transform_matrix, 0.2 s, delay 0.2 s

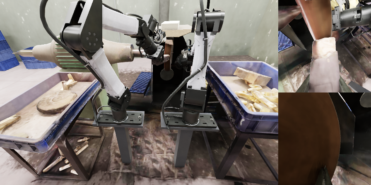R 454 -122 430, 65 66 -37, 25 -65 -72, 0. L 290 -24 524, 56 -43 -71, -60 -80 1, 40. Camera -417 -8 762, 83 13 -54, 11 -99 -6
right matrix: 0.717 0.252 0.649 0.454 -0.374 -0.647 0.664 -0.122 0.588 -0.719 -0.370 0.430; gripper: 0.000
left matrix: 0.575 -0.599 0.557 0.290 -0.421 -0.801 -0.426 -0.024 0.701 0.011 -0.713 0.524; gripper: 0.040

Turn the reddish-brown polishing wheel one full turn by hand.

right matrix: 0.710 0.371 0.599 0.462 -0.294 -0.616 0.730 -0.091 0.640 -0.695 -0.329 0.440
left matrix: 0.552 -0.606 0.572 0.294 -0.415 -0.795 -0.442 -0.029 0.723 0.007 -0.690 0.533; gripper: 0.000
